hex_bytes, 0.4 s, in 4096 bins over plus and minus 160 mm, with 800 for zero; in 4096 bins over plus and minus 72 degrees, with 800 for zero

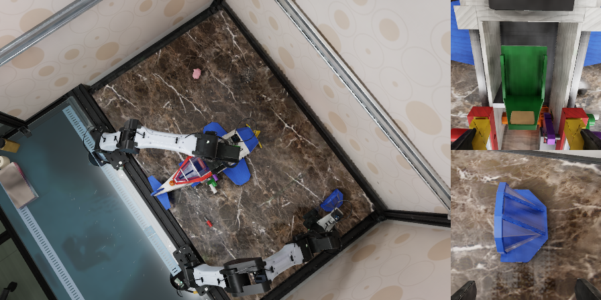R 386 1281 -68, 51 71 49, 70 0 -72, 80. L -49 1205 159, 0 100 0, 53 1 -85, 82. Camera 1346, 0 99 15, 100 0 0

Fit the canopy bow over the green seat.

8008008008008008001EE7FE7FF8588008008008D7
